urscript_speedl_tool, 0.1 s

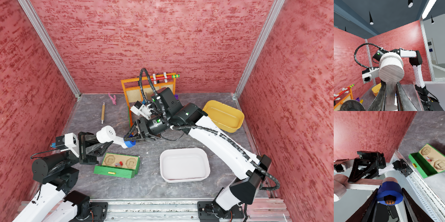R -124 518 297, -87 44 -25, 34 87 36, 46. L -180 462 264, 88 -44 18, 29 18 -94, 18. Camera 883, 0 77 63, 100 0 0

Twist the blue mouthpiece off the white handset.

speedl(in_tool([0.003, 0.002, 0.000, -0.03, 0.02, -1.76]), a=5) # right
rq_move(165) # right
speedl(in_tool([0.001, -0.005, -0.002, 0.02, 0.00, -0.07]), a=5) # left
rq_move(247) # left
